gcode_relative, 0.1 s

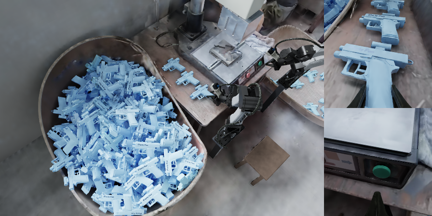R 164 -225 78, 63 17 -75, 26 -97 0, 0. L 261 225 30, 85 16 -50, 18 -98 -1, 39. Camera -111 961 1319, 35 -30 -89, -65 -76 0

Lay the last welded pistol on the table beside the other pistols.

T1 G91 G1 X0.0 Y2.8 Z0.7 A0.1 B-0.1 C0.1 S0.0
T2 G91 G1 X-0.8 Y0.9 Z-1.4 A0.4 B0.2 C0.1 S0.0
